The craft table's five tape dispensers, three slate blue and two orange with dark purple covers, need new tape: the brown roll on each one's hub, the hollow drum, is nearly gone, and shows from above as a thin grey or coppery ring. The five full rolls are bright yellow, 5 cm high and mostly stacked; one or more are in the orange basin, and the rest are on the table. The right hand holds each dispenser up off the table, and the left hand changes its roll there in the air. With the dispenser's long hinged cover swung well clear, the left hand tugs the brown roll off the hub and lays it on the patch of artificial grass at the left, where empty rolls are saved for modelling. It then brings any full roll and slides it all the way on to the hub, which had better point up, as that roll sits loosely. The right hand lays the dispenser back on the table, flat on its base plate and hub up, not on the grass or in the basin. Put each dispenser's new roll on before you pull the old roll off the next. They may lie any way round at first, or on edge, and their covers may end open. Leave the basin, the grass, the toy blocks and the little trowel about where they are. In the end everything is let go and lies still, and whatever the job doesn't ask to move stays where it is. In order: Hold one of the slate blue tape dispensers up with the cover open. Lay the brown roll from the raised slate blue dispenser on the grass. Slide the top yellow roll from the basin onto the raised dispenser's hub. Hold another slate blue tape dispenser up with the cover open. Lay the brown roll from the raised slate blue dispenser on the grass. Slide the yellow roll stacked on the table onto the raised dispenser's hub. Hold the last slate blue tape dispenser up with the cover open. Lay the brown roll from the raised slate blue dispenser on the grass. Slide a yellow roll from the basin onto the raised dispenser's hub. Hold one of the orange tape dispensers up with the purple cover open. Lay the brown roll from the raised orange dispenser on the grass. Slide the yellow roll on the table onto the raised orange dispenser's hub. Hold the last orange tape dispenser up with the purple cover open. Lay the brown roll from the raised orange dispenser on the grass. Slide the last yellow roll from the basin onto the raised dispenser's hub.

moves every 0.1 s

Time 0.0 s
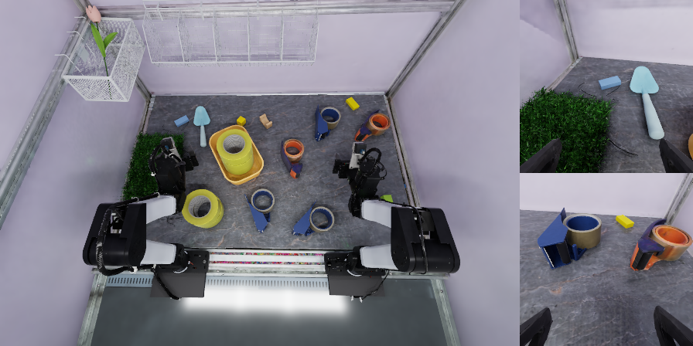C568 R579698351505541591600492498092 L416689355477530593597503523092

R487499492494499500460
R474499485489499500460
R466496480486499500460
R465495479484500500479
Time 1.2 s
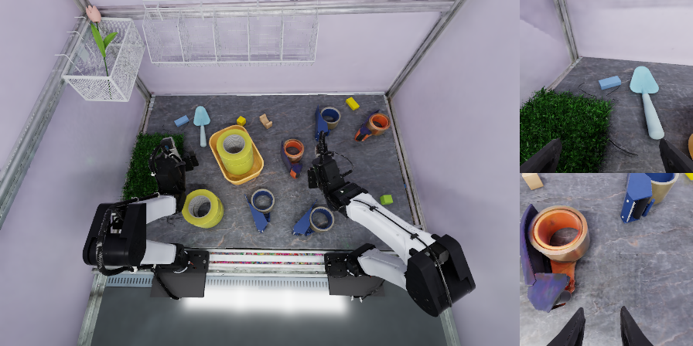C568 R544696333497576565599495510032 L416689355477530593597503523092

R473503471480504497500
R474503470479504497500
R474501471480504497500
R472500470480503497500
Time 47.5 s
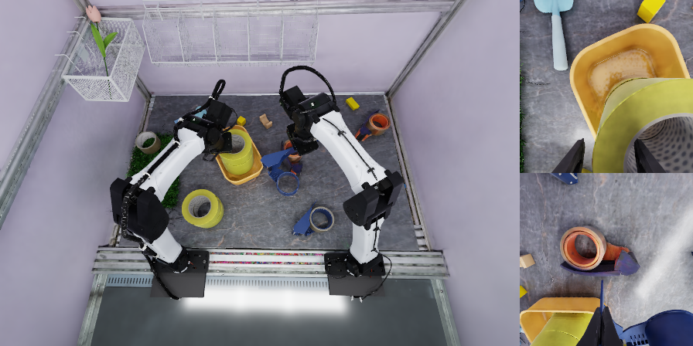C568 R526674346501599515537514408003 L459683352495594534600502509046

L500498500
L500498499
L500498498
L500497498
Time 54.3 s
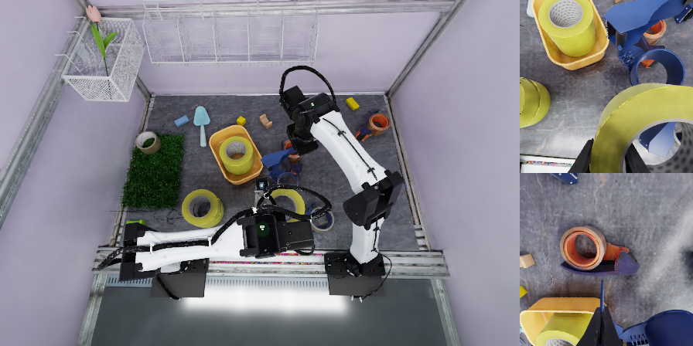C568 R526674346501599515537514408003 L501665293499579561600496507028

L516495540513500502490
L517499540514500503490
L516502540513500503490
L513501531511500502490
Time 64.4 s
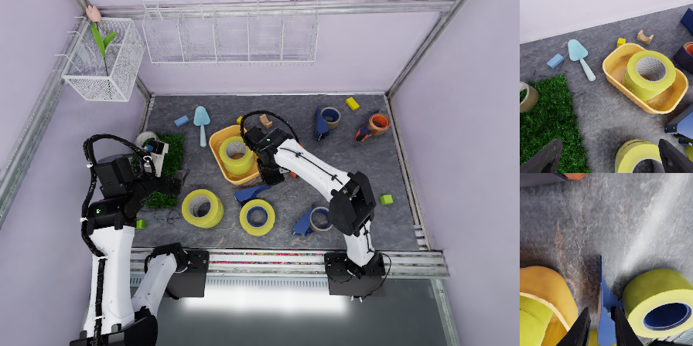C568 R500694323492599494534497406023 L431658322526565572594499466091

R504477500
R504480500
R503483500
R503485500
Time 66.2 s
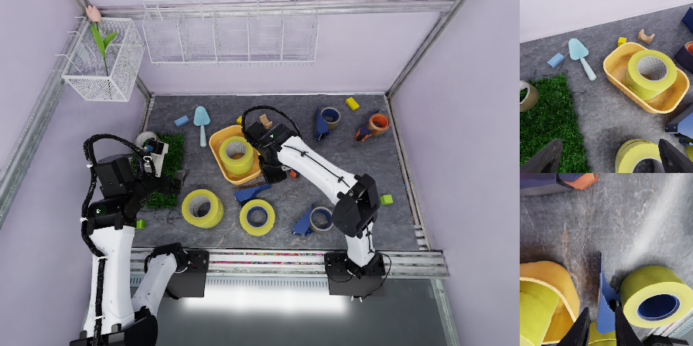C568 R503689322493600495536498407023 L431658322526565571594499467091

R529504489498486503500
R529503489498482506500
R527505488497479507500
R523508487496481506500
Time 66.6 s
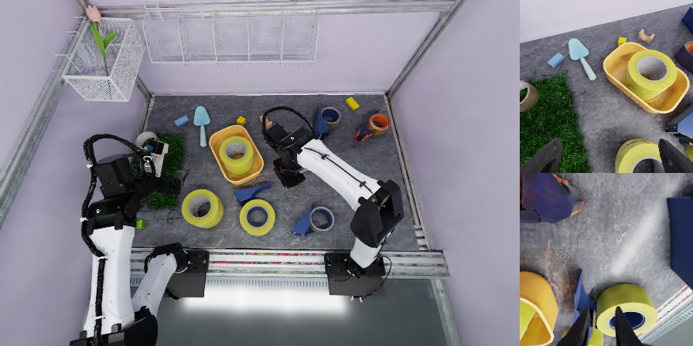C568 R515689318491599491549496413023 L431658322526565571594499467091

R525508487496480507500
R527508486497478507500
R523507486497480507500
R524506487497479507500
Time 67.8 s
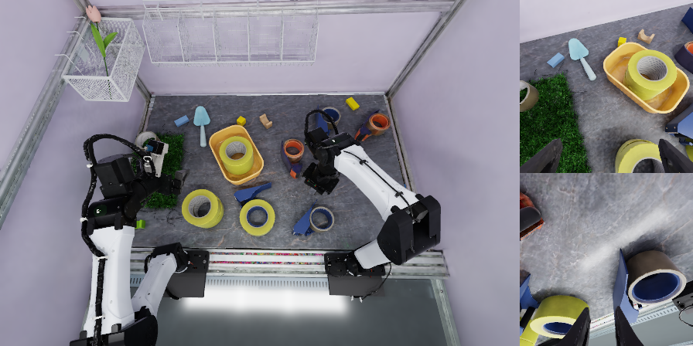C568 R538690310487598482579500439023 L431658322526565571594499467091

R506505489496492503500
R506505489496493503500
R507505489495494503500
R506505489495494503500
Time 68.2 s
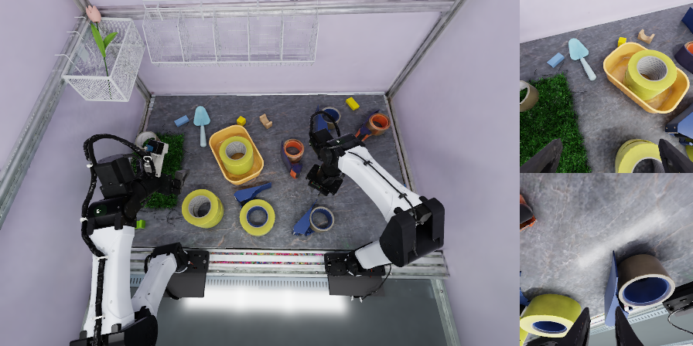C568 R541691309487597481583500444023 L431658322526565571594499467091

R502504491496496502500
R499504491496497502500
R498504492496498502500
R498504492496498502500
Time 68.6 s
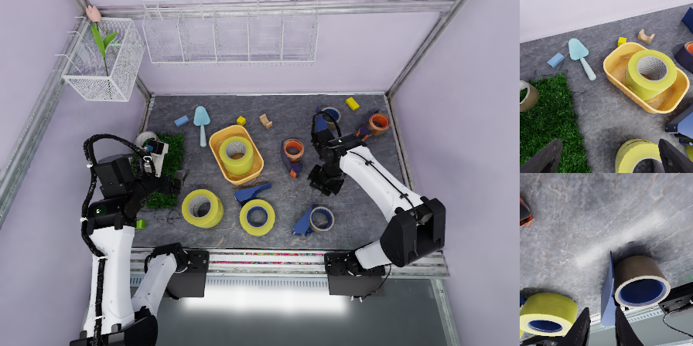C568 R542691308487597480584500446023 L431658322526565571594499467091

R498504492496499502500
R498503493497499501500
R498502496
R498501498
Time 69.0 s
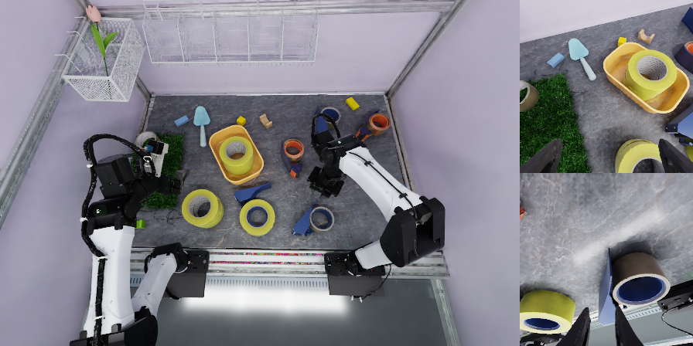C568 R541691306486596478584500446023 L431658322526565571594499467091

hold
hold
hold
R501507499499501501500
R502513497
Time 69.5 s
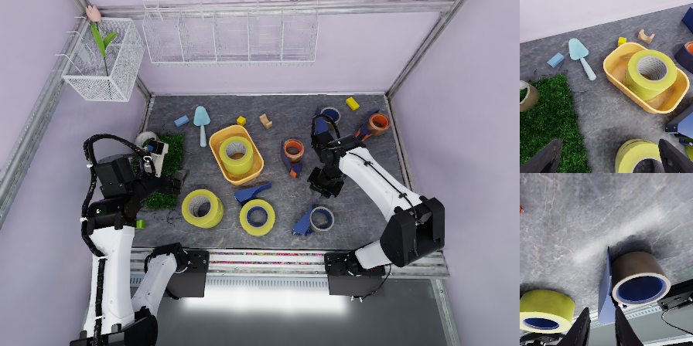C568 R542692305486596476584499446023 L431658322526565571594499467091

R499521497
R496524500
R494517505504500502500
R494517508504500502500
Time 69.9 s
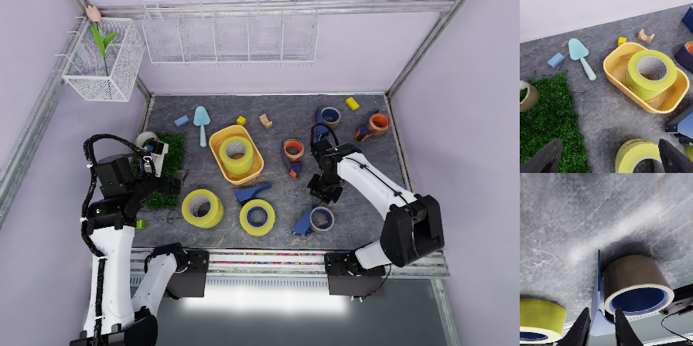C568 R542698302486595474584498446023 L431658322526565571594499467091

R494516509505500502500
R494518506504500502500
R495514506
R494512507
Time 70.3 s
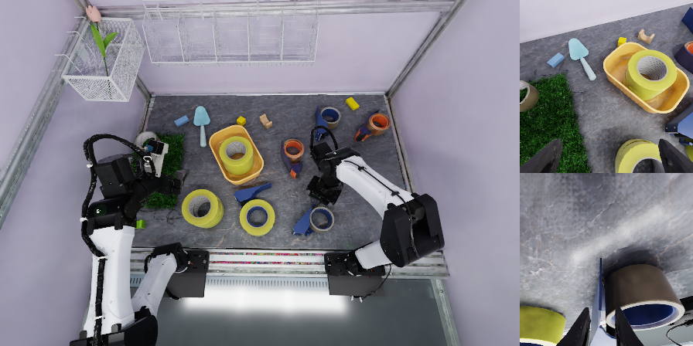C568 R542702302485596475584500446023 L431658322526565571594499467091

R494511507
R494513505
R495514503
R495514503
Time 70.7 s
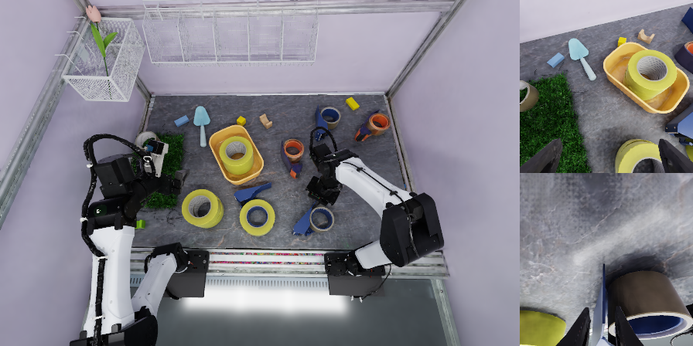C568 R542705303484596477584501446023 L431658322526565571594499467091

R495514503
R495510504
R495508503
R496506503
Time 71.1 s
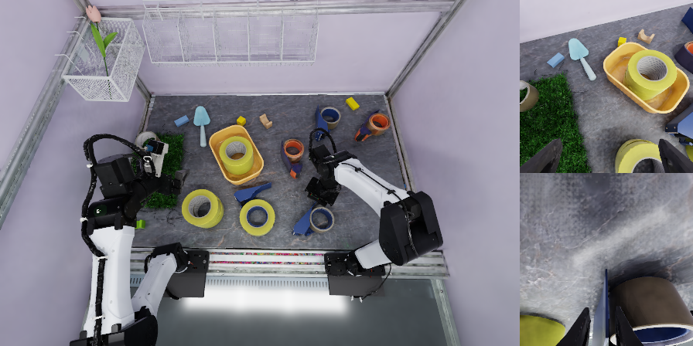C568 R541706303484596477585502447023 L431658322526565571594499467091

R496505503
R496505503
R497505502
R497504502
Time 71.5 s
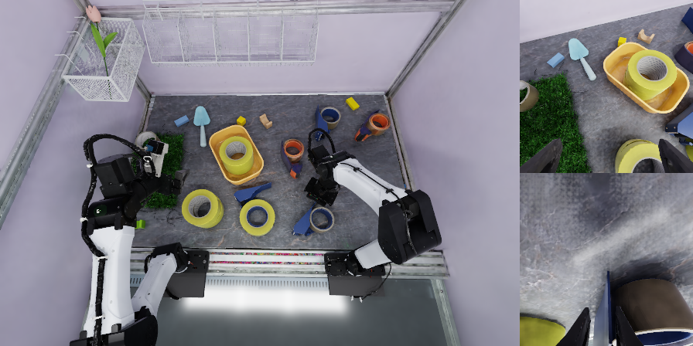C568 R541707303484596477585501447023 L431658322526565571594499467091

R498502502
R499501501
hold
hold
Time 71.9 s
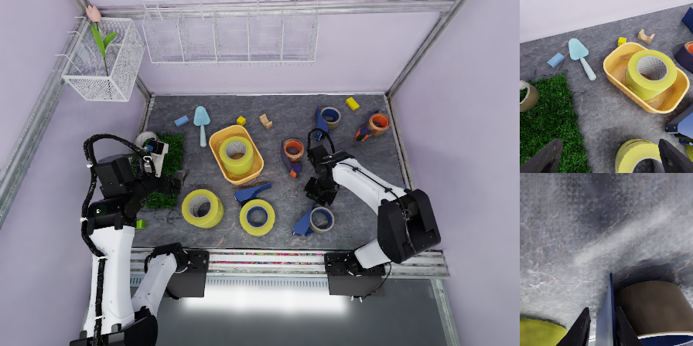C568 R540708304484596478584502446023 L431658322526565571594499467091

hold
R500500500499500500477
R500500500499500500477
R500500500500500500491
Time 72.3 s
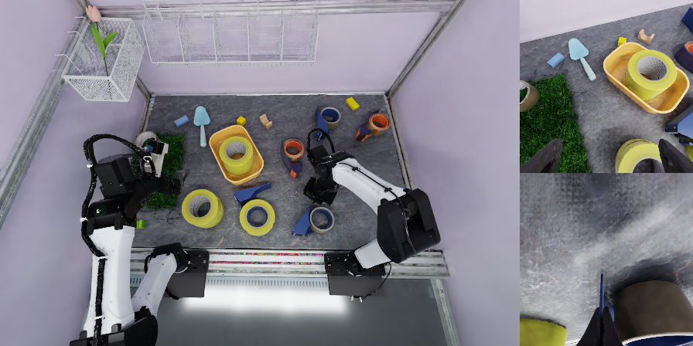C568 R540708304484596477584502446002 L431658322526565571594499467091

hold
hold
hold
R500485500 L512503495501504500500
R500470500 L525506490503508500500
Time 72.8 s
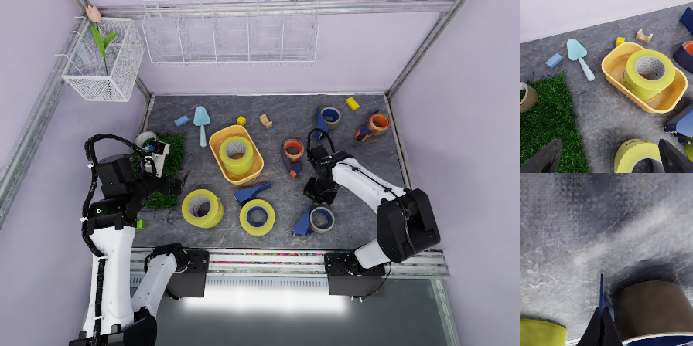C568 R540707304484596477584501446003 L433659321528565571593499464091

R500455501 L534509486504510500500
R501458500 L523505490504506500500
R494460503501504499498 L523504492505505499500
R488463505501509498498 L526505492506505499500
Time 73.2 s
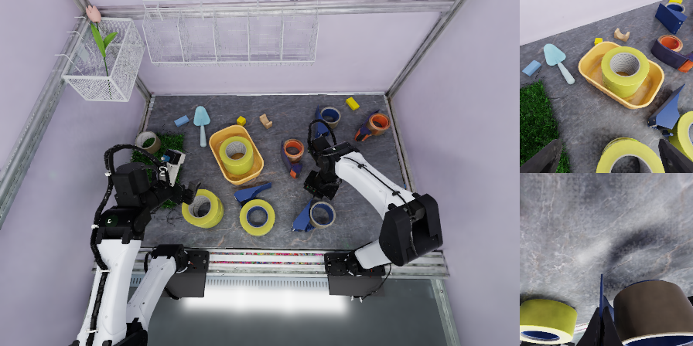C568 R538697307483596479583503445003 L443662315537563568588500452091

R482463511502512498498 L532508489506507499500
R477468517503516498498 L533506489506507499500
R476476519503518497498 L532504492507506499500
R476481519502519497498 L531504493507506499500
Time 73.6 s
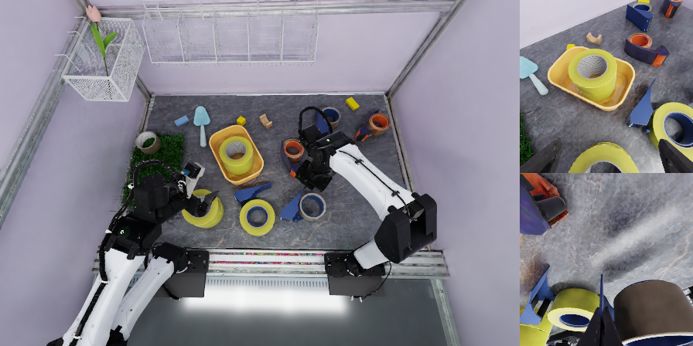C568 R530688313481597486576506436003 L457665308548560564579502439091

R475480522503520497498 L531505493507505499500
R474478525504521498498 L531504493508505498500
R475478525505521498498 L531503494508504498500
R475479525506521498498 L531502495508504497500
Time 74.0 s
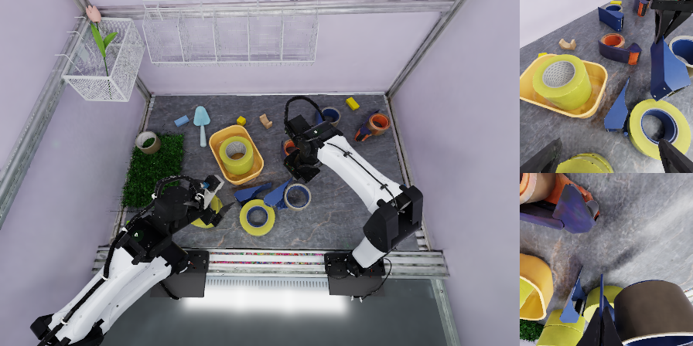C568 R520683322480598494564508424003 L469669302557557559570504428091

R475479524505521497498 L532501496509504497500
R477480524505520498498 L531501498508503497500
R485484518504516498498 L521500502506500497500
R490486514503514498498 L517498504506499497500
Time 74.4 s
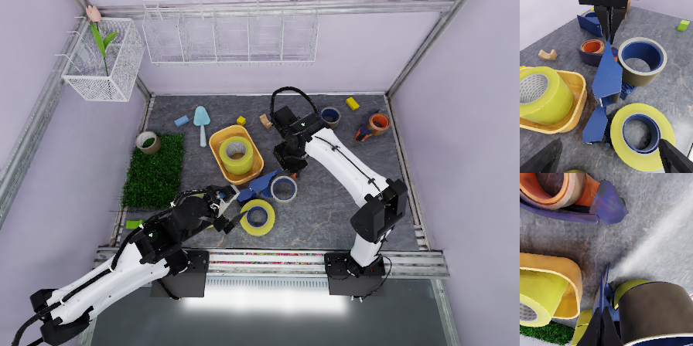C568 R512680329481598501552510415003 L479671298563555556563507422091

R492487512503512498498 L515497504506499496500
R490486513504511499498 L516499502506500497500
R490487511504510499498 L514500501504501497500
R493488510503508499498 L511498503504500497500
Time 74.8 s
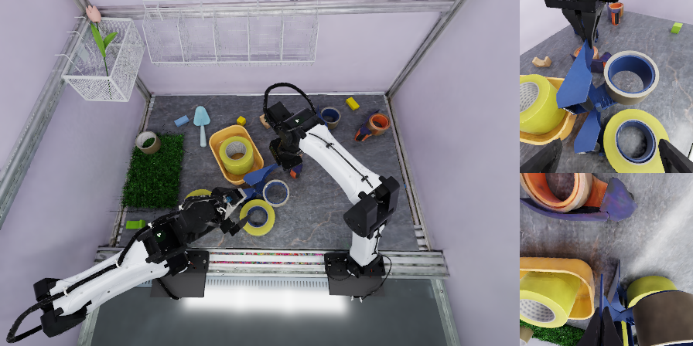C568 R509677332483598504544512411003 L484672296565552555560509420091

R494489509503507499498 L509497503504499497500
R496490508503506499498 L509498502504499497500
R496491507503506499498 L508499502503500498500
R495490507503506500498 L507500502503499498500
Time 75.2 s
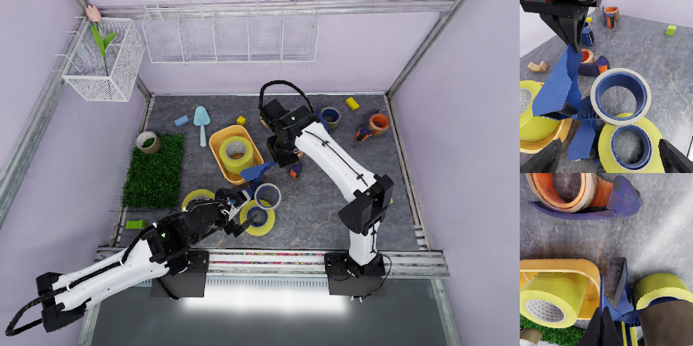C568 R507676335484599506540512409003 L486672295567551554558510419091

R495490507503505500498 L507499503503499498500
R497491505503504500498 L505499503503499498500
R499492504502503500498 L502498504502498498500
R500493502 L500498504502497498500
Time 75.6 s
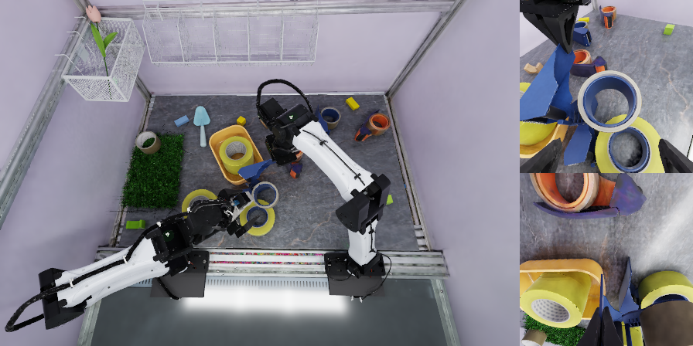C568 R506676335485599507537513408003 L488673295567551553557510418091

R500493503 L499498504502498498500
R500493503 L499498504502498498500
R500493503 L499498504501498498500
R500494503 L499497504
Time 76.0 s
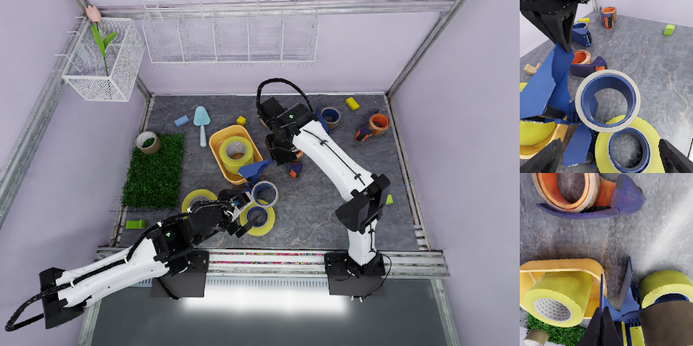C568 R506675336485599508536513408003 L488673295568550554557510418091

R500496502 L499497503
R500497501 L499498502
L499499502
hold
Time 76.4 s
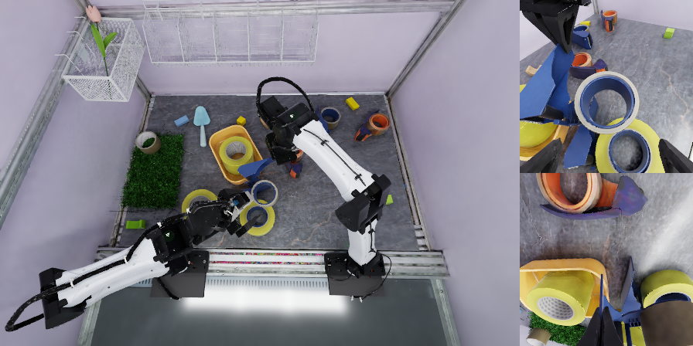C568 R506674336485598509536514408003 L489672295568549554558510419091

hold
hold
hold
hold
L501506504499499500500
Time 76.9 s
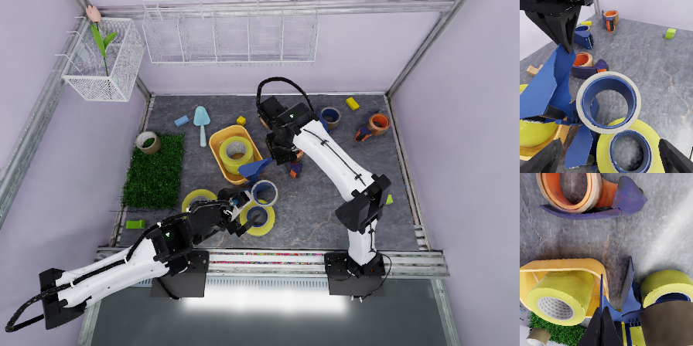C568 R506674336485598509536514408003 L488672296568549555558510419091

L502512509
L510517514
L519517516
L525514515
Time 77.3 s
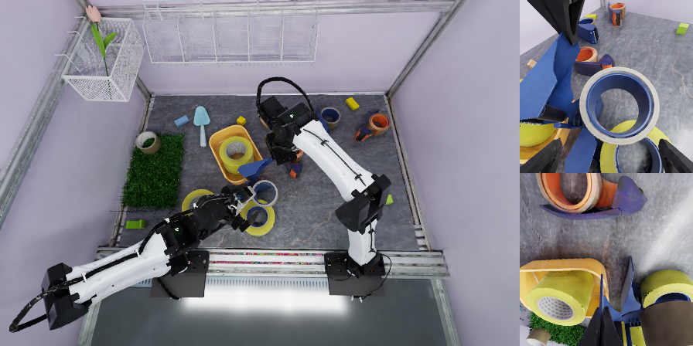C568 R506674336485598509536514408003 L490679300564552556561510421091

L524507514501503497500
L521500512502502495500
L516496508503503495500
L514496506502503497500
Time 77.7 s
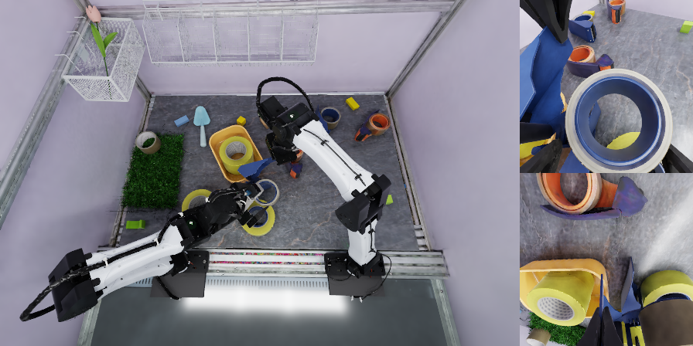C568 R506674336485598509536514408003 L495682304565551556561508421091

L513497506502502498500
L512499506502502499500
L512499507502502499500
L513496507502502498500
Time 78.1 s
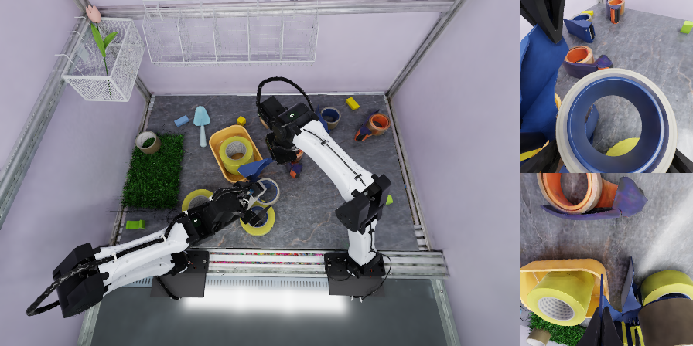C568 R506674336485598509536514408003 L497684305565551555561508421091

L513496507502502498500
L512495507502502498500
L511492506502502498500
L509490504503502498500
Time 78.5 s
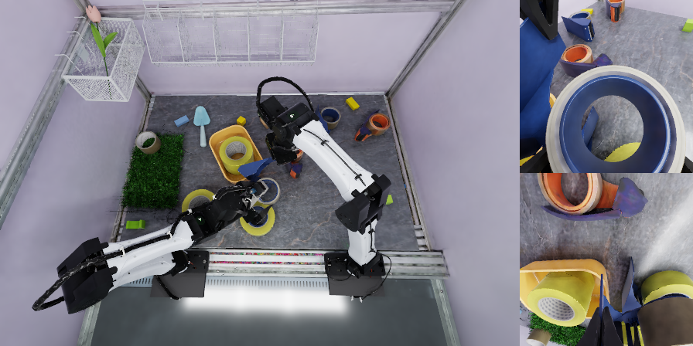C568 R506674337485598510536514408003 L498686306565552555561508421091

L508489503503502498500
L508489503502502498500
L507489503502502498500
L507490503502502498500
